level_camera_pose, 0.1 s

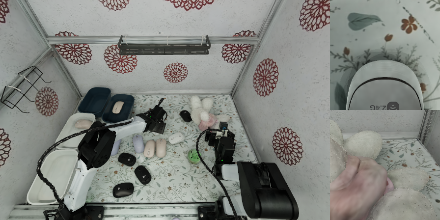R 281 673 422, 18 24 95, 98 -7 -17, 91. L -44 774 507, 16 87 47, 95 0 -30, 59. Camera 796, 0 77 64, 100 0 0
R570668355518524595598493483091 L489693377516587547595500470059

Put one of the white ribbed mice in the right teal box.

R570668356 L488684375515587547595500470045
